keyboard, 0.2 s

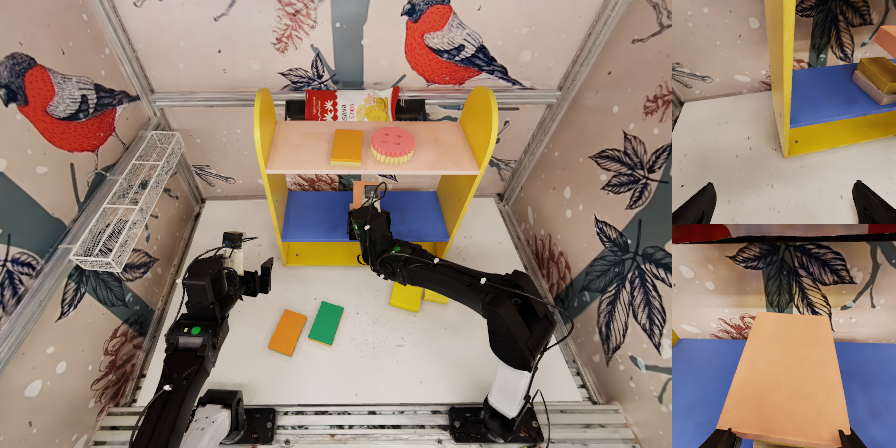R 77 652 584, -2 31 95, 100 1 2, 58. L -205 641 427, 19 37 91, 98 0 -20, 93. Camera 898, -1 77 64, 100 1 0

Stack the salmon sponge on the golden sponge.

R> r1 x41
